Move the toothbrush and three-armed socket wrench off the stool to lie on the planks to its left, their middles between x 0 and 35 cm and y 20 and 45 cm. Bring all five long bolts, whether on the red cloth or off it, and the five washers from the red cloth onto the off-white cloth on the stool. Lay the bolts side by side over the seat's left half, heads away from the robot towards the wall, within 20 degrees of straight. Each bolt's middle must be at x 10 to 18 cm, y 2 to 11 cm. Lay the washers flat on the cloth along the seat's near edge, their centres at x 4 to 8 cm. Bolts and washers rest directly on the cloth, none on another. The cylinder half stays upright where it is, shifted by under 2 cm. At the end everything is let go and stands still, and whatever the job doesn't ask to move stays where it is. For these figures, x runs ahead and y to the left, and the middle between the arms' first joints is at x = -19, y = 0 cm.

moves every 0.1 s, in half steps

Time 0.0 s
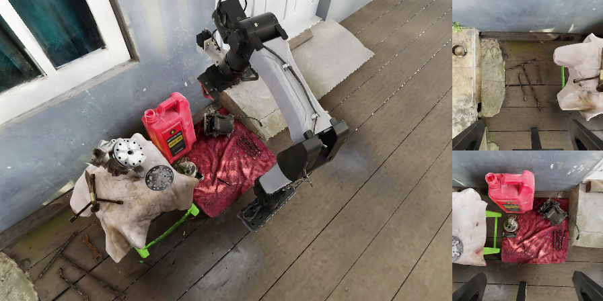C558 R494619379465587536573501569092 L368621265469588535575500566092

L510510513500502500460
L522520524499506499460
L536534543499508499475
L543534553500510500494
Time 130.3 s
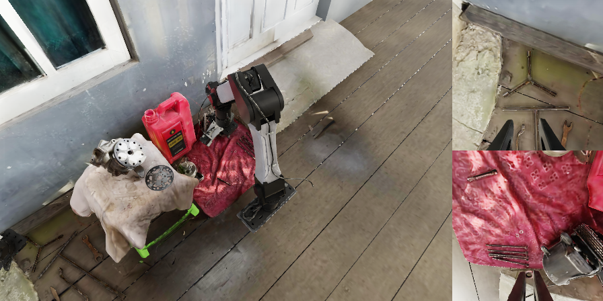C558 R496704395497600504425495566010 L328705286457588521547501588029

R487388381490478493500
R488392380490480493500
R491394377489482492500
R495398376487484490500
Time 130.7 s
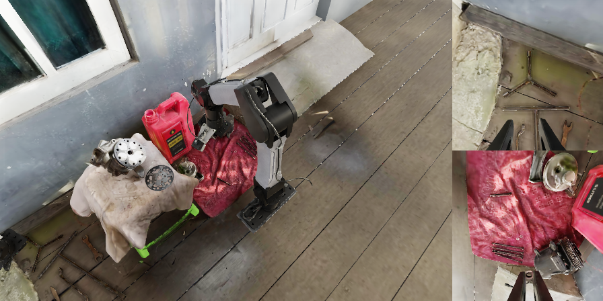C558 R488688381496600504416495553010 L328705286457588521547501588029

R495398376487486490500
R491396380491486492500
R484392387494488494500
R484404396494492494500
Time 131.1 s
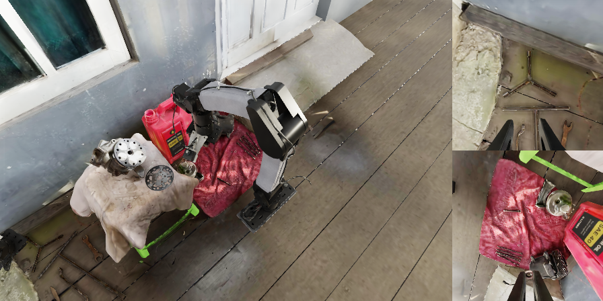C558 R481675365498600502409497541010 L328705286457588521547501588029

R492420405496496493500
R497432414496498493500
R496438415497498494500
R490438418499498496500
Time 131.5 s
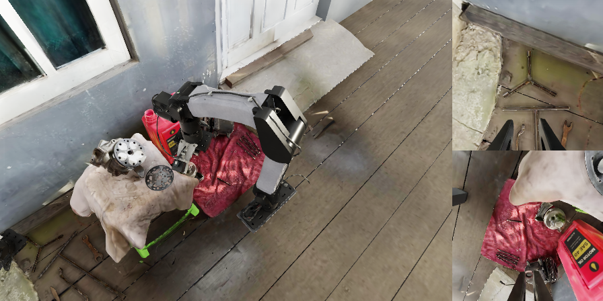C558 R475667351500600500406500533010 L328705286457588521547501588029

R488440421500498497500
R486448422500498497500
R485458424499500496500
R483468425500500494500
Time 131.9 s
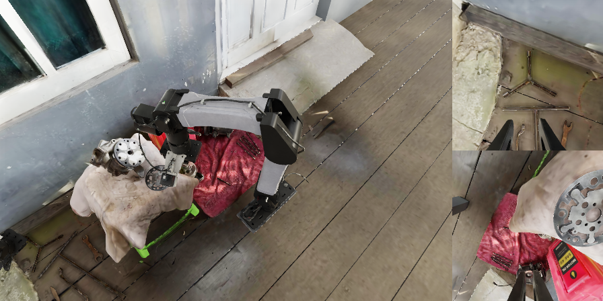C558 R468661339498600500403498525010 L328705286457588521547501588029

R479478427498500493500
R476484427498500493500
R475486431498500493500
R471486433500500494500
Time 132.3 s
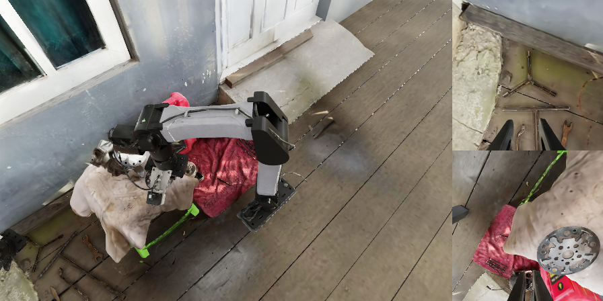C558 R460660326499600500402499519010 L328705286457588521547501588029

R467486434500498494500
R465486435501498496500
R460492447503496494500
R453496457504494493500
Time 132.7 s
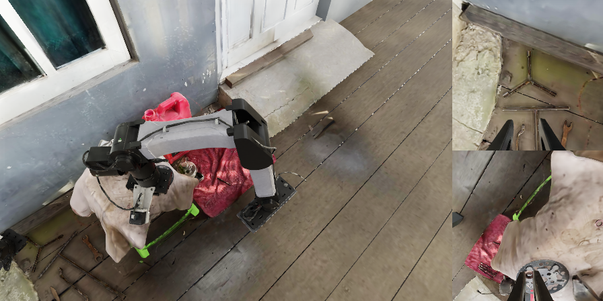C558 R450661315498600500401498512010 L328705286457588521547501588029

R451500467504494493500
R455510484504494493500
R465516499503496494500
R472516509503496494500
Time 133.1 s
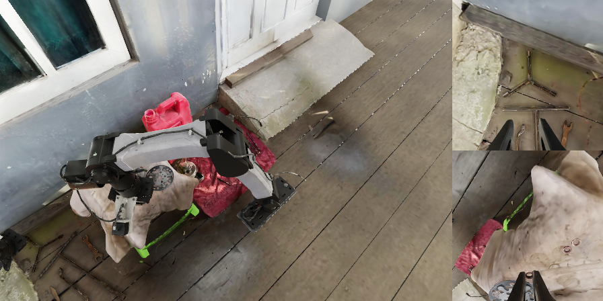C558 R439665311500600500400500508010 L328705286457588521547501588029

R476512510501496496500
R477506509
R483504512
R489504514
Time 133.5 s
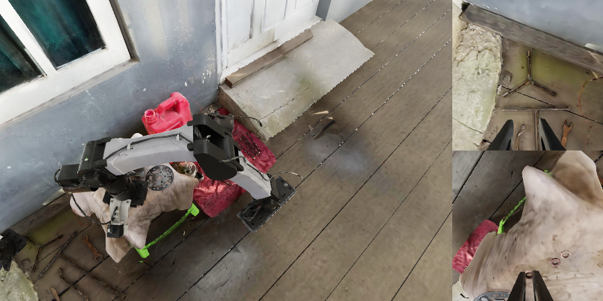C558 R435668311501600500400501506010 L328705286457588521547501588029

R492502517
R492502517
R487502516
R485502516
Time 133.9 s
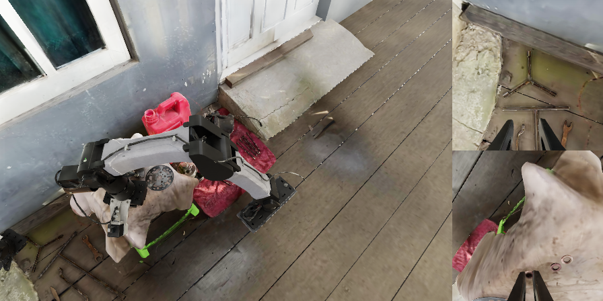C558 R435671311503600500400503506010 L328705286457588521547501588029

R485500516
R486496514
R490496513
R493496513
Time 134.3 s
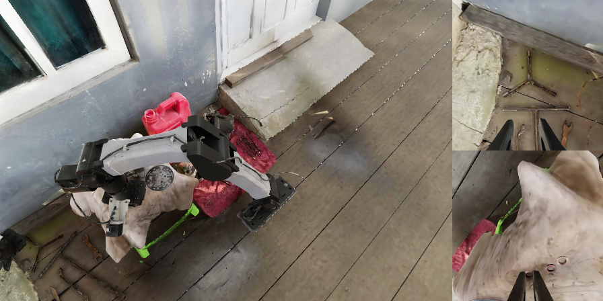C558 R433671312502600500400502506010 L328705286457588521547501588029

R495496511
R495496511
R495496511
R495496511
R495496511
R495496511
R497496509
R499496504
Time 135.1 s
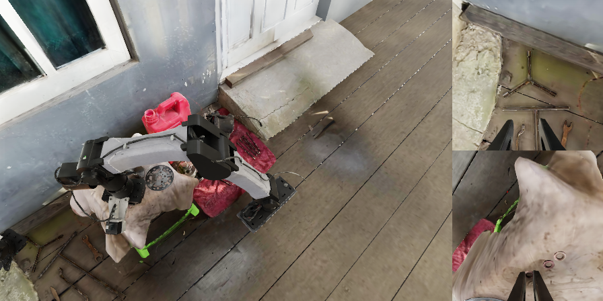C558 R433671313502600500400502506010 L328705286457588521547501588029

R499496501
R500496503
R500496503
R500496503
R500496503
R501496501
R501496501
R500496503
R500496503
R501496501
R501496501
R500496503
R500496503
R501496501
R501496501501498501506
R500496503501498501506
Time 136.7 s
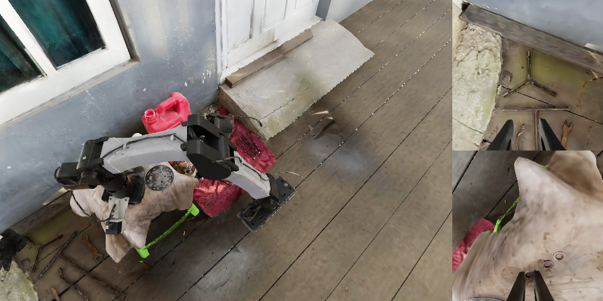C558 R433671313501600500400501506013 L328705286457588521547501588029

R501496501501498501505
R501496501
R503496503
R504496501
R504476501501500504500
R503458503500500511500
R504438501500500517500
R504416501500500523500
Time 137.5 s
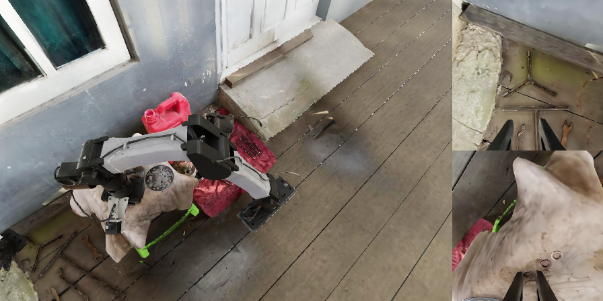C558 R432671313500600500400500505015 L328705286457588521547501588029

R518416498500506520500
R531428497502514513500
R555446492501524501500
R578464489501534493500
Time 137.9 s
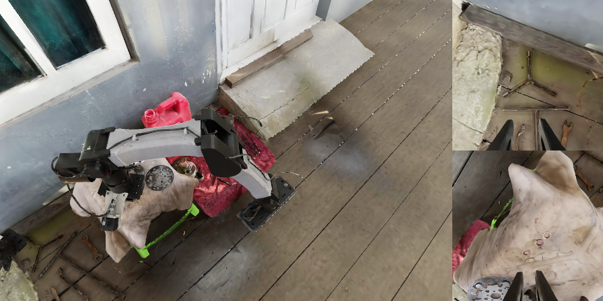C558 R433663313493600499401493511015 L328705286457588521547501588029

R600474503501540487500
R612472517500540486500
R606468525501538487500
R600470541501534493500
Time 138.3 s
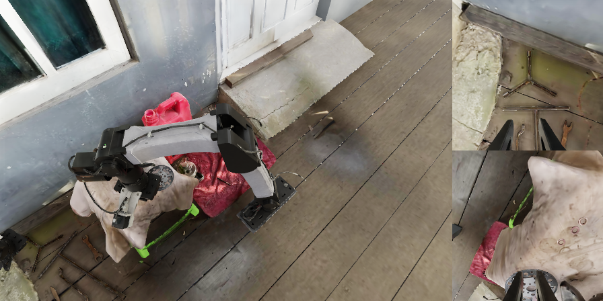C558 R444662314498600500403498524015 L328705286457588521547501588029

R596478557501530493500
R597484566501528493500
R589482567501524499500
R584484565501520499500
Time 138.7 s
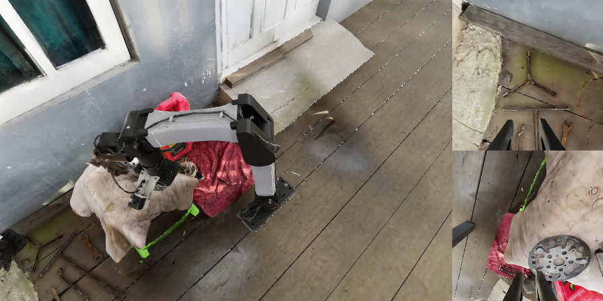C558 R457661326501600500408501540015 L328705286457588521547501588029

R580486564501514501500
R557486542501506501500
R557494542501506501500
R559500546501508501500
